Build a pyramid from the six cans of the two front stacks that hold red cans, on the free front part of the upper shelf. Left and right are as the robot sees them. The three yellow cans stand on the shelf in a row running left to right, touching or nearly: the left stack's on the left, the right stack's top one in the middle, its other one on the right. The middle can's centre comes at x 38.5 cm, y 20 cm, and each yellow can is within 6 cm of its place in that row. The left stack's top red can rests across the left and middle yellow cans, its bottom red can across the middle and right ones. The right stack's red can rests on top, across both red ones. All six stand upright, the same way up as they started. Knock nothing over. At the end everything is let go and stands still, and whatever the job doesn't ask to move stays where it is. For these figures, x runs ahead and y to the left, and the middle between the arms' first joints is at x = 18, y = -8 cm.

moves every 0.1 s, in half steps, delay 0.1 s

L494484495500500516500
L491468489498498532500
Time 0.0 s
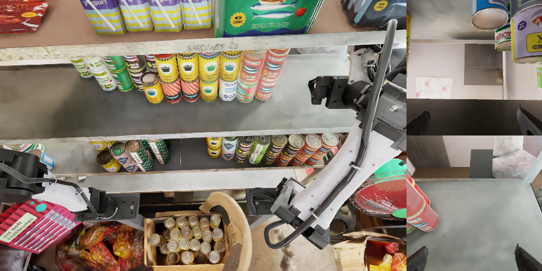C560 R575599343496556583600502503092 L342647313500553585400504497092

L498446484499496548500
L507426477498494556500
L519414478500494558500
L522412480500494558500
L528410483499496560500
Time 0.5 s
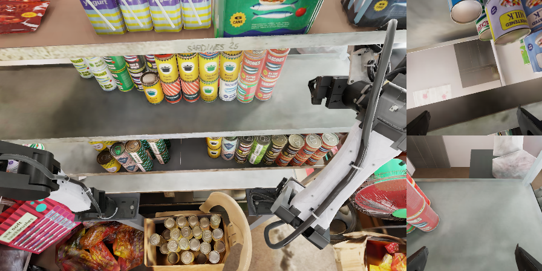C560 R575599343496556583600502503092 L342637308480553583404474494092

L536406488499496560500
L545404495499496560500
L554400504499496560500
L565398515499496560500
L576400526502498559500
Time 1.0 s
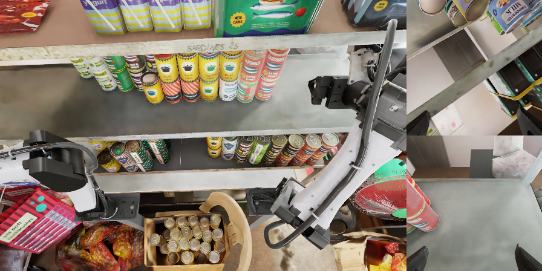C560 R575599343496556583600502503092 L351620306457544579420440490092

L586406538502502559500
L592412546502504559500
L587428552501510550500
L581444553502514540500
L577454551502516532500
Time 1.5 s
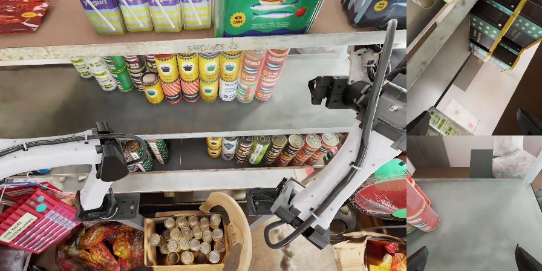C560 R575599343496556583600502503092 L370603315444527579452413496092

L552472536504512517500
L546472537502518520500
L546470539497524528500
L549470546497530530500
L548472543497532530500
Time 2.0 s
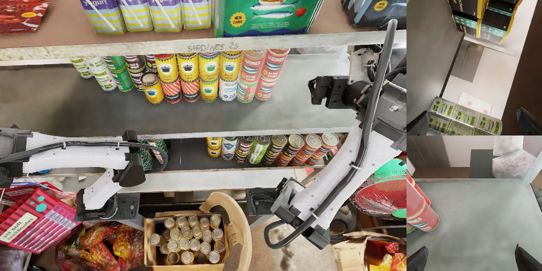C560 R575599343496556583600502503092 L377597322452518586472404505092

L540480539497528526500
L534484536495524528500
L538486534497522532500
L539486532496518536500
L543488527500516536500
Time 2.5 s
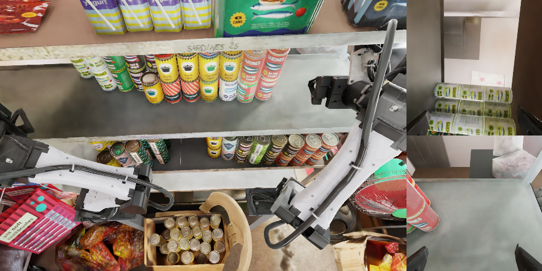C560 R575599343496556583600502503092 L386593331472511595499401511092

L546490523502512538500
L548492519506512541500
L546494517507512543500
L540498518507512545500
L536500522507512545500
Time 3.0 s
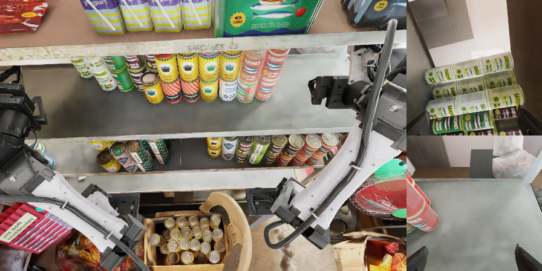C560 R575599343496556583600502503092 L400592339494502600528404503092

L538500522509510549491
L540502518512508552491
L543502513514508552491
L543502509514506552495
L547504509514508554494
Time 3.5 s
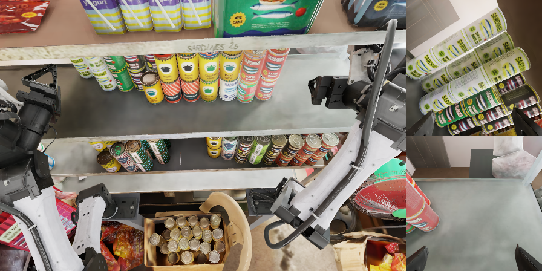C560 R575599343496556583600502503092 L413594344512497599551414491079

L551504508516508554500
L554504506516506554493
L556506506518508552495
L556506506518506552493
L559512511516506554495
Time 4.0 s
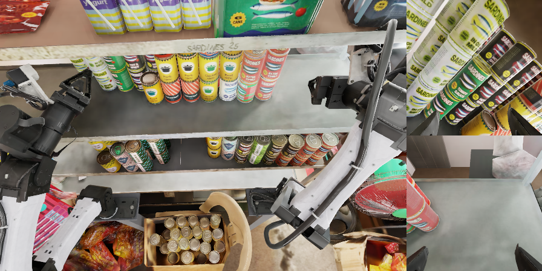C560 R575599343496556583600502503092 L429595345531494595571435472069

L535510510512500540500
L535506510512500540495
L548502505514506540495
L540496502513506532500
L544492499514506534500
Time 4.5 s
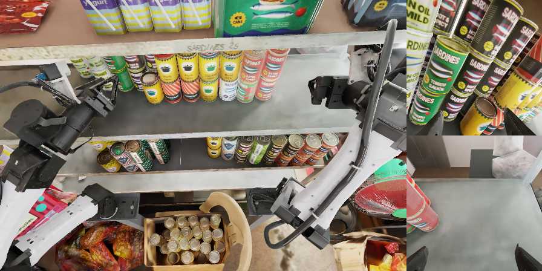C560 R575599343496556583600502503092 L442599347542499591581456462062

L551482494518508536500
L541476492517506530500
L531466493519504526500
L525458489522504522500
L528456487522506521500
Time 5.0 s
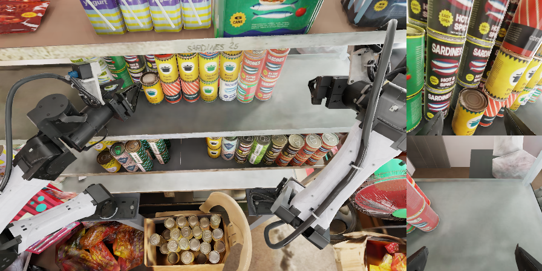C560 R575599343496556583600502503092 L454602346550505586584475452062

L519460490518506518500
L513460491518504516500
L509458489517504512500
L509460487517506512500
L507462489515504512500
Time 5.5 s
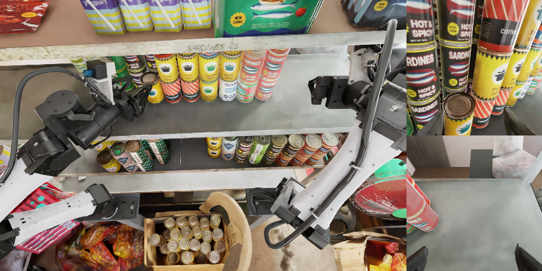C560 R575599343496556583600502503092 L459601346555506584584488446062

L507464487513504511500
L509464487513504509500
L505462489513504507500
L497464492512502503500
L493464491510500499500
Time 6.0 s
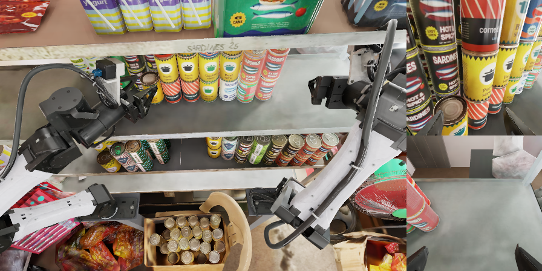C560 R575599343496556583600502503092 L463600345557509582582497443062

L491466491508500497500
L491466491508500497500
L491466491508500497500
L491466491508500497500
L493472493506500497500
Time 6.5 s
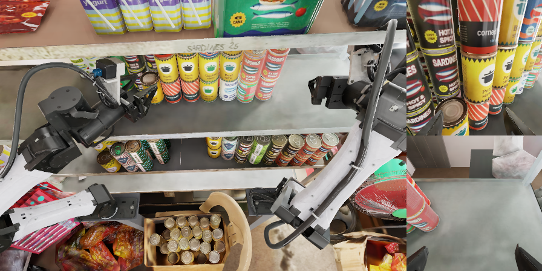C560 R575599343496556583600502503092 L463599345557507582582498443062

L496484496
L498492498
hold
hold
hold
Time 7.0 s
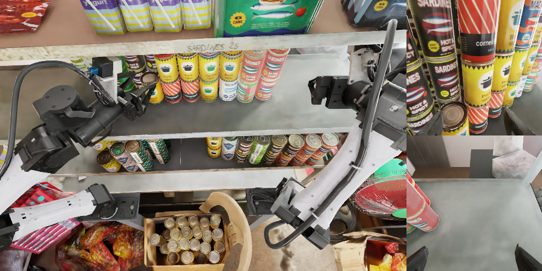C560 R575599343496556583600502503092 L462597344557506582582499443062

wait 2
L507498507
L515496514500498500500
L527492529500496500500
L538494538500494500500
L536498540
L529500533
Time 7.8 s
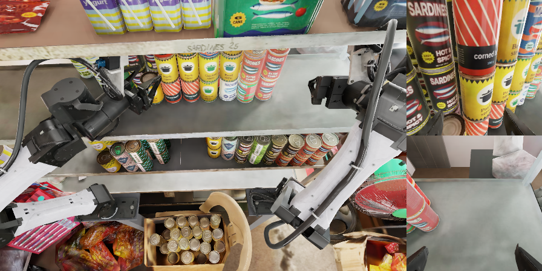C560 R575599343496556583600502503092 L468596350556506583583499444062

L519498528
L514488524
L512492521
L510496519500498498500
L508498519
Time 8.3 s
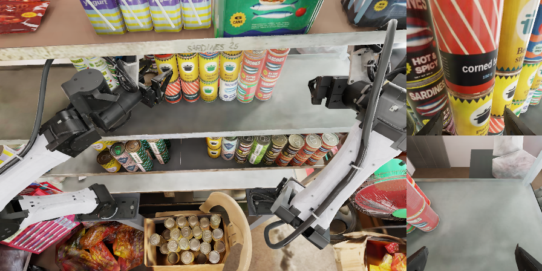C560 R575599343496556583600502503092 L473596354556507583583500444062

L506498519
L506498521
L504498521
L502498514
L499496510
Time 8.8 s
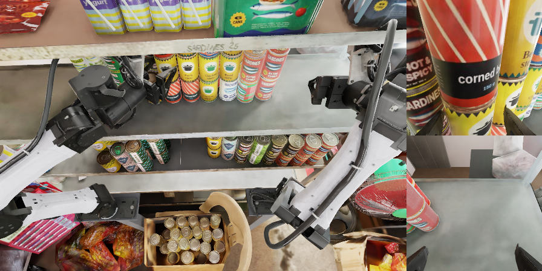C560 R575599343496556583600502503092 L474596356555507583584500445062

L497496508
L497496508
L497498508
L497498508
L499498506
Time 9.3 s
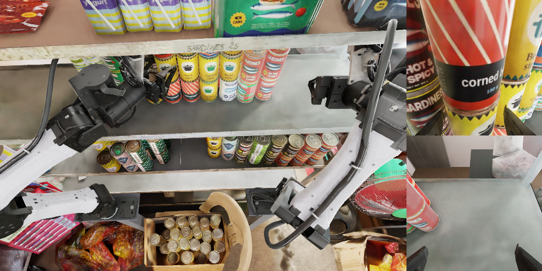C560 R575599343496556583600502503092 L474596357554506584584499446062

hold
hold
hold
hold
hold
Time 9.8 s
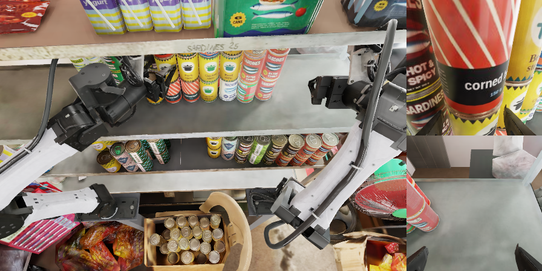C560 R575599343496556583600502503092 L474596357554506584584499445062

L500500500500500500460
L500502500500500500460
L500500500500500500460
L500502500500500500460
L500502500500500500460
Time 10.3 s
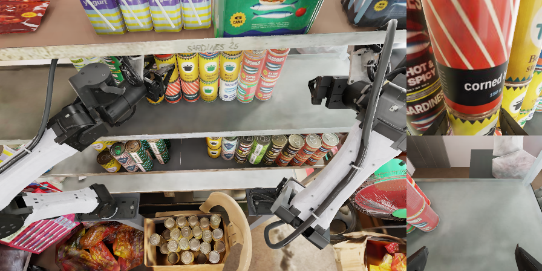C560 R575599343496556583600502503092 L474596357555506584584499445053

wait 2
L498490500
L496480498502500498490
L493470489
L490462479
L479464453504502496490
L467466430507504495490
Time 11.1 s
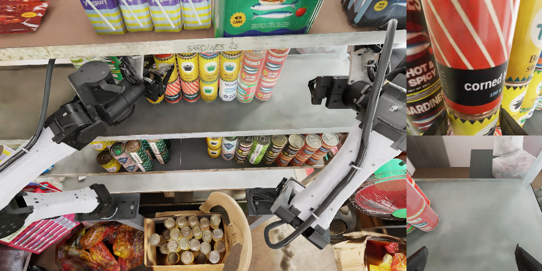C560 R575599343496556583600502503092 L474595356555509583584500445053

L444470421507508493490
L423478429507510493490
L416490437505512494490
L446496456502510496490
L454508465502506498490
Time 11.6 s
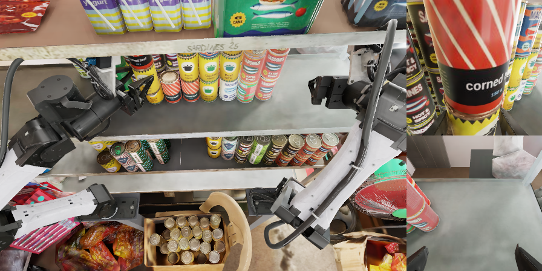C560 R575599343496556583600502503092 L460592344558506581581499442053

L449524470502502500490
L431536472500494500490
L445518472
L445516474504492496490
L442526480504486498490
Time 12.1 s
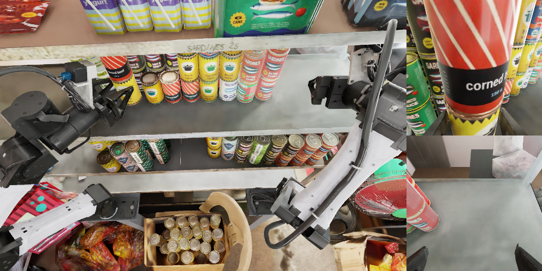C560 R575599343496556583600502503092 L448597340554506584584498446053

L429542484500480502490
L445530488502484500490
L443520486504480500490
L441528487502478500490
L435528489502474500490
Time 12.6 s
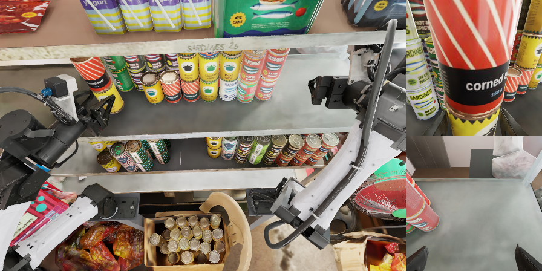C560 R575599343496556583600502503092 L434604337540507591592498460053

L429524490504468500490
L429524488504466500490
L447520490502474502490
L445518490502470502490
L439520491502466502490
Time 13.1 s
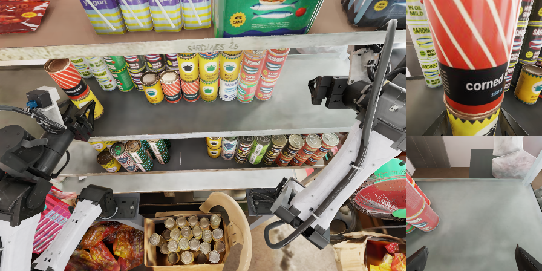C560 R575599343496556583600502503092 L420608336517507598599497483053

L425524490502458502490
L424522492502458502490
L445518492502468502490
L462518494502478502490
L473518493504484502490
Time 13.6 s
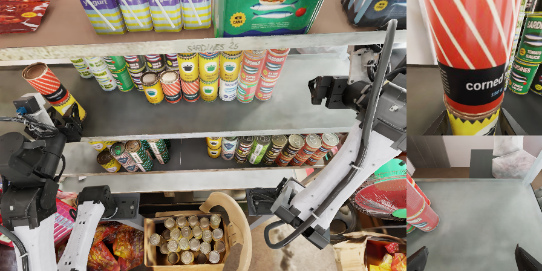C560 R575599343496556583600502503092 L407612336491508599600497510053

L473516493504484502490
L479510494504486502490
L487504494506490503490
L487506494506492503490
L490510495506494503490
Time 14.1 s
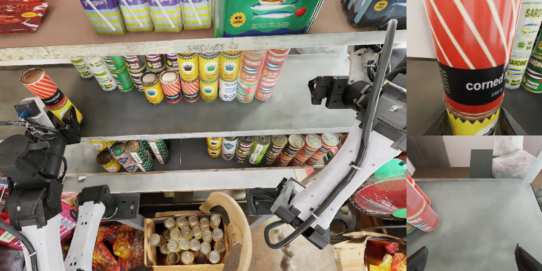C560 R575599343496556583600502503092 L403616335482509598598498518053

L496514496506498503490
L500514496
L500506496
L502506498
L504506500
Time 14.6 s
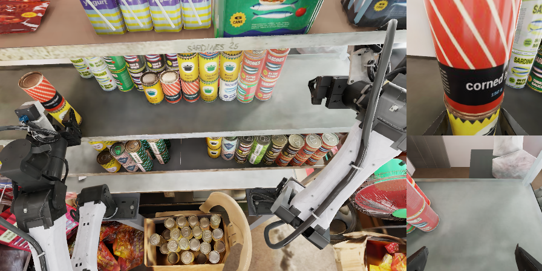C560 R575599343496556583600502503092 L402617335480507598598497520053

L504506500
L502506500
L500506500
L502506500
L504504500
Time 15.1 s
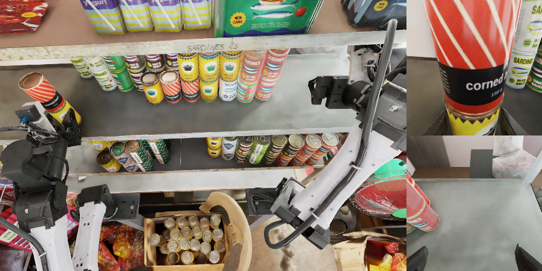C560 R575599343496556583600502503092 L402617335480506598598498520053

L500504500
L500504500
L500504500
L498504500
L500504502
hold
L498504502
L498504502
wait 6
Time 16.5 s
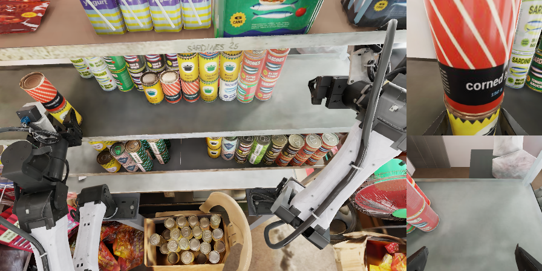C560 R575599343496556583600502503092 L402617335481505598598498519053

hold
hold
L500502500498498500514
L500502500498498500512
L498502500498498500510
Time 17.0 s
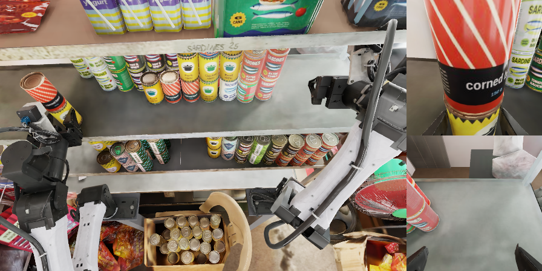C560 R575599343496556583600502503092 L403617335482505598598499518064

L492500499
hold
L502500500
L507496489
L509494477
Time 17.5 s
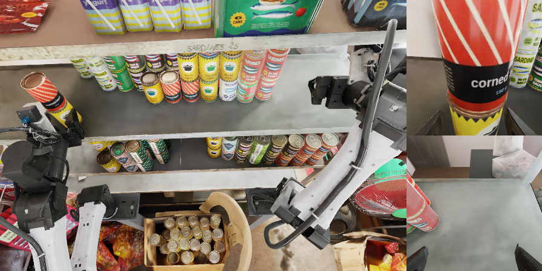C560 R575599343496556583600502503092 L402620335480509598598499520064

L512480449
L514462423510500501500
L531442423516512502500
L547436437516526502500
L558442462514540502500
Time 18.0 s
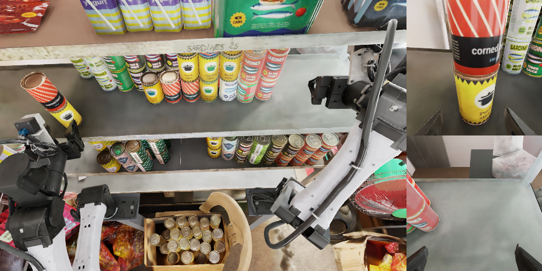C560 R575599343496556583600502503092 L405618325484511598599499516064

L563446477512546501500
L562452485510546499500
L559454490506546499500
L561456497504548500500
L563454499506548499500
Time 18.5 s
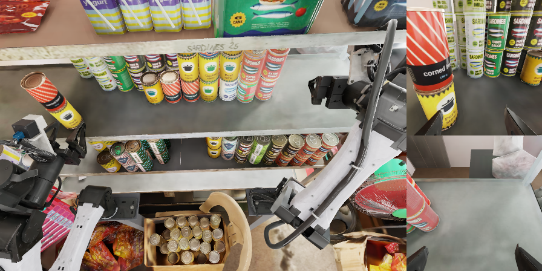C560 R575599343496556583600502503092 L418611322519507598598499481064

L562452503506544499500
L562450507506540497500
L567448513506536497500
L570450518504532496500
L565452515504528496500
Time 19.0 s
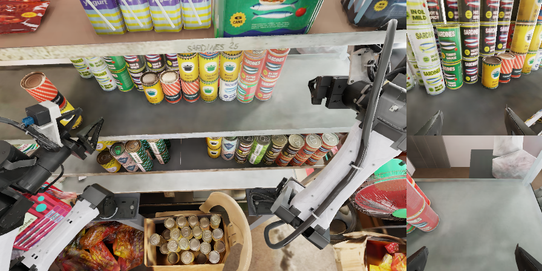C560 R575599343496556583600502503092 L433605326547507588588499453064

L567452515504526496500
L560450521504516496500
L564448523505516494500
L541458515505508494500
L540462517505504494500
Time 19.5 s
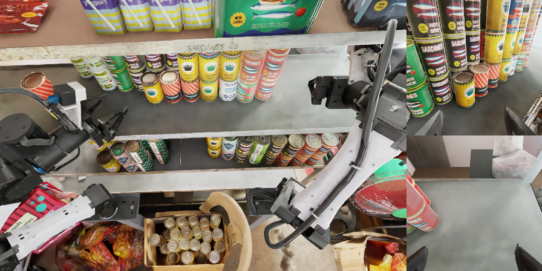C560 R575599343496556583600502503092 L449601331562509578578499438064

L549456515507504493500
L564454525505502492500
L540468520
L538470522503492494500
L544462523505488490500
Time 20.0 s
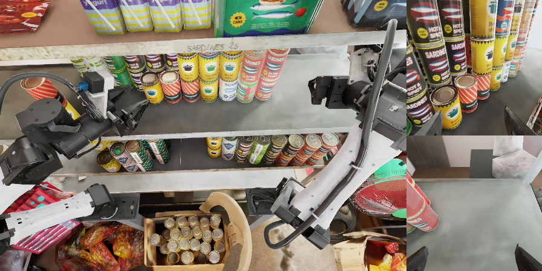C560 R575599343496556583600502503092 L461600335565509576576501435064

L553462528505486490500
L535474526503486494500
L524472523503484492500
L522464519505484490500
L520456516506486487500
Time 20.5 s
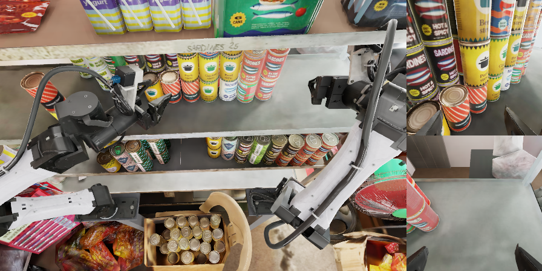C560 R575599343496556583600502503092 L473600341561510579579502439064

L516464516503486488500
L511464513503488490500
L507462509503490488500
L502460504503494488500
L502460502503494488500
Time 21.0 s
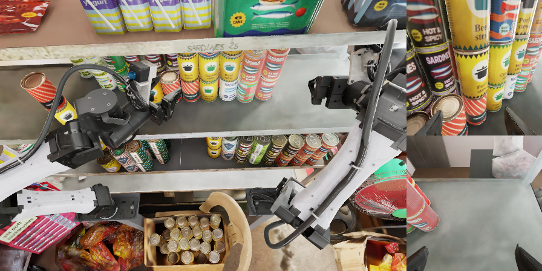C560 R575599343496556583600502503092 L478600344556510583583503444064

L504460502503494488500
L508462503503494488500
L510464505503494488500
L504464502503496488500
L498464500503496488500
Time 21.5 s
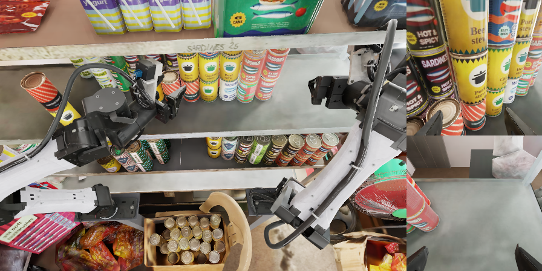C560 R575599343496556583600502503092 L481600345553510584584503446064

L494462497503498488500
L494462495503498488500
L494462495503500488500
L496462496503500488500
L496470498503500490500
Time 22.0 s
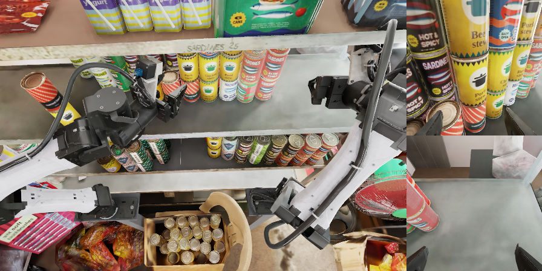C560 R575599343496556583600502503092 L480597345553507585585501447064

L498484498501500494500
L498494498
hold
hold
hold
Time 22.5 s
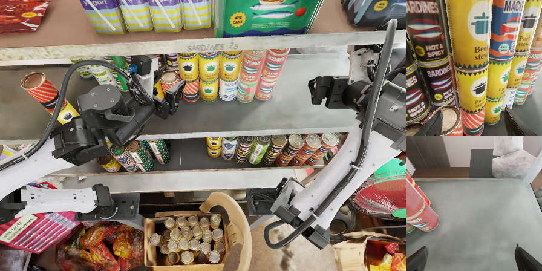C560 R575599343496556583600502503092 L480595345553506585585499447064

hold
L503500508
L506500517
L518500534
L525504547
L525504545
L522504537
L521500528
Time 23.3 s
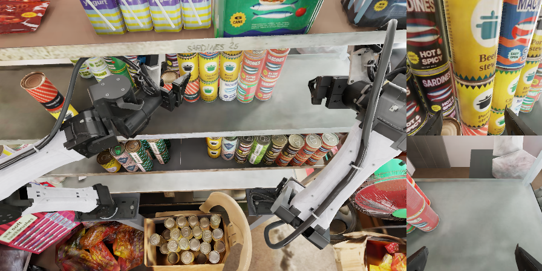C560 R575599343496556583600502503092 L484596352552507585586500448064

L517498526
L515500524
L514502522
L512500519
L512502519
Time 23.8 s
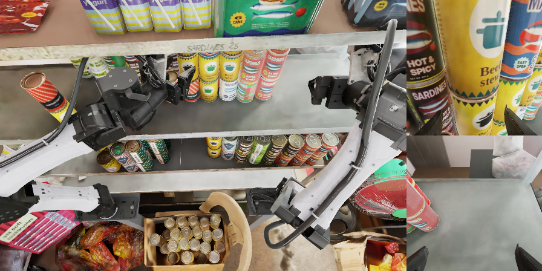C560 R575599343496556583600502503092 L486595355552506585585499448064

L512502521
L510502517
L507502513
L503500508
L501500508
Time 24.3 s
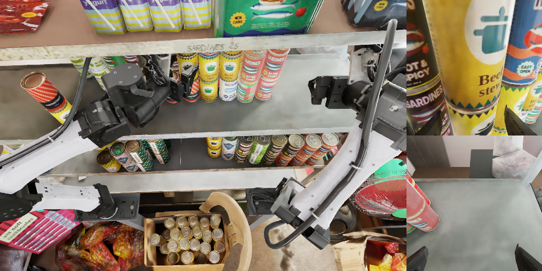C560 R575599343496556583600502503092 L488595357553506585585499447064

L501502508
L501502508
L503502506
L504502504
hold
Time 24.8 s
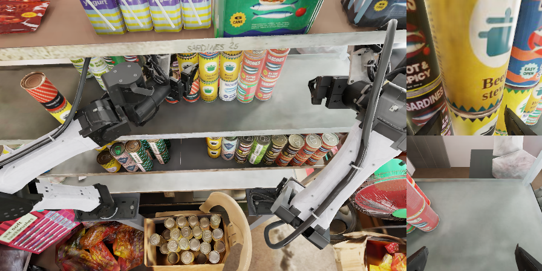C560 R575599343496556583600502503092 L488596358553507585585499447064

hold
hold
hold
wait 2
L498500500502500500460
L498500500502500500460
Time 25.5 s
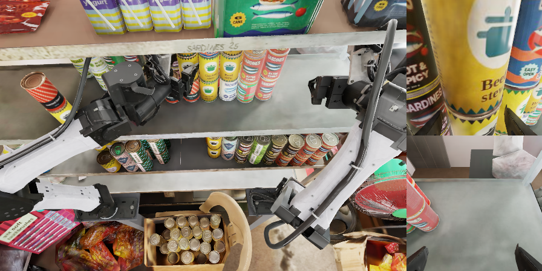C560 R575599343496556583600502503092 L488595358553506584585499447052

L500502500500500502460
L498502500500498500460
L498502500500498500460
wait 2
L498492498
L496482498502500500490
L495472489
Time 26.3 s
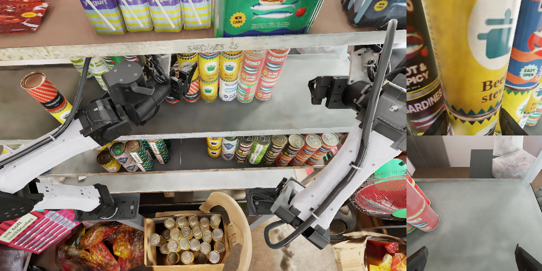C560 R575599343496556583600502503092 L488595358553506584585499447052

L492462483504500498490
L480464460504502496490
L467466438505502494490
L441468431505506492490
L418472439505510490490
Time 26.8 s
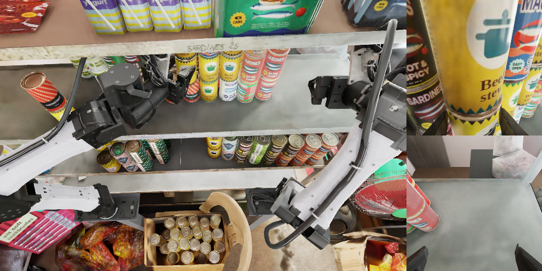C560 R575599343496556583600502503092 L485594352555508583583502444052

L407476452503510490490
L408482458503510492490
L414488458503512492490
L420496459503514494490
L445494466503512494490
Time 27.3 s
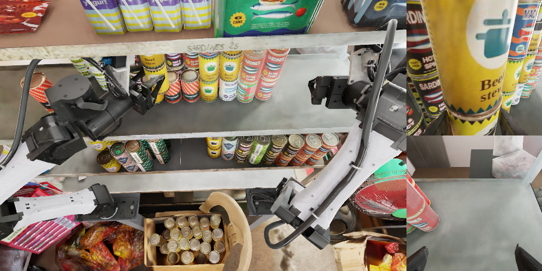C560 R575599343496556583600502503092 L464593345557507582582500443052

L451504466503508494490
L447518468500504496490
L431532470498498498490
L448516476
L452518477503498494490
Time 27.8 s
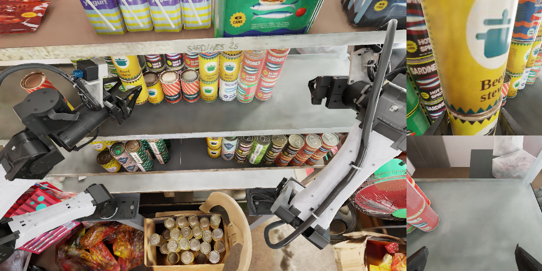C560 R575599343496556583600502503092 L452598341555508583583499445052

L450532480502494496490
L440550481500488498490
L456534483500492498490
L458530483502490498490
L455528485504488496490
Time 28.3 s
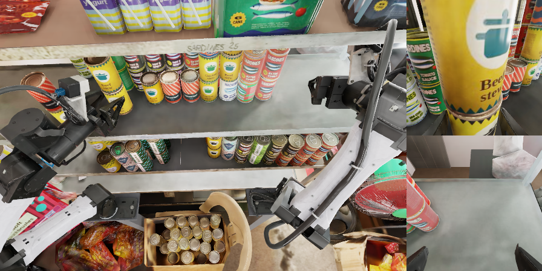C560 R575599343496556583600502503092 L441605338548507588588499452052

L453538487502484498490
L461532488500488498490
L471526489502492498490
L479522492502494498490
L489520491502498498490
